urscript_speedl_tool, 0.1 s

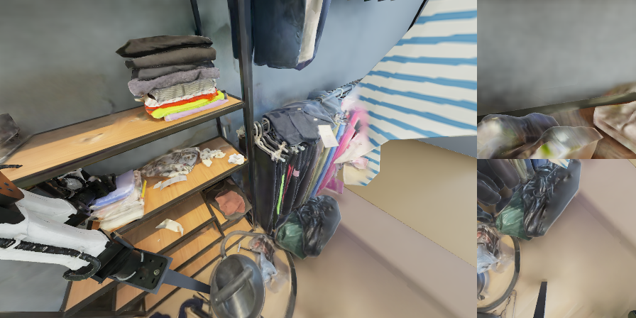R 517 169 170, 10 88 46, 98 -1 -21, 94. L -587 357 337, -33 24 91, 94 -3 34, 83. Camera 768, -7 67 74, 99 11 0

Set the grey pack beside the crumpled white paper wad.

speedl(in_tool([0.000, 0.000, 0.000, 0.00, 0.00, 0.00]), a=5) # right
rq_move(0) # right
speedl(in_tool([-0.011, 0.007, 0.000, -0.10, -0.06, -0.11]), a=5) # left
rq_move(26) # left
